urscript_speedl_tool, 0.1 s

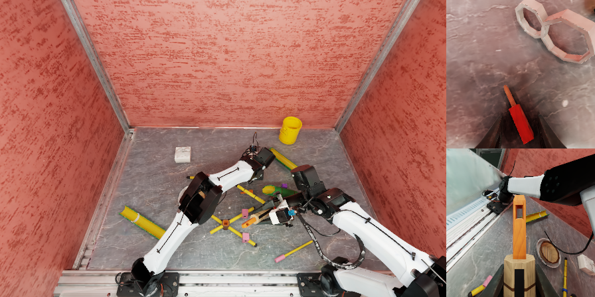R 114 658 267, -92 35 -19, -34 -45 82, 28. L 133 868 566, 3 85 53, 100 1 -7, 37. Camera 883, 1 77 63, 100 -1 0

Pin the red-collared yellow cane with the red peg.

speedl(in_tool([0.000, 0.000, 0.000, 0.00, 0.00, 0.00]), a=5) # right
rq_move(255) # right
speedl(in_tool([0.000, 0.000, 0.000, 0.00, 0.00, 0.00]), a=5) # left
rq_move(152) # left
